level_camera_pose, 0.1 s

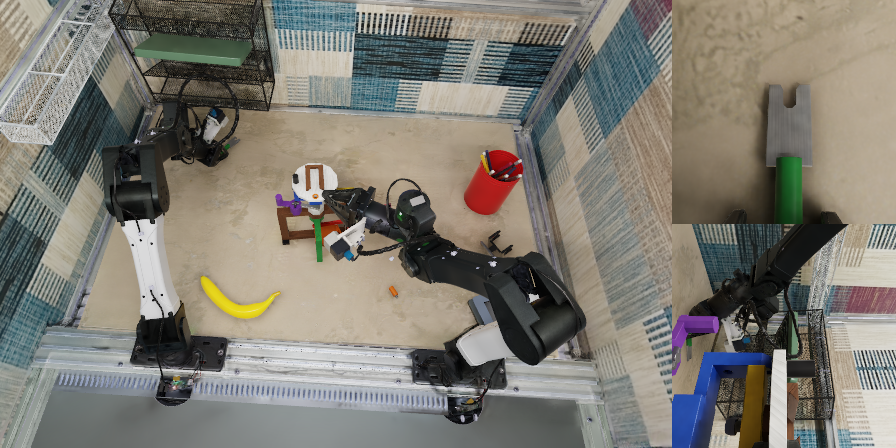R -1 708 465, -90 0 44, 0 -100 0, 7. L -315 932 763, 35 78 52, 83 0 -56, 33. Camera 946, 2 87 49, 100 -2 0
R500677366410500544500400500007 L421733441535578552583500444033

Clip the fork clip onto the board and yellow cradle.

R500677366410500544500400500000 L422733441535578552583500444034
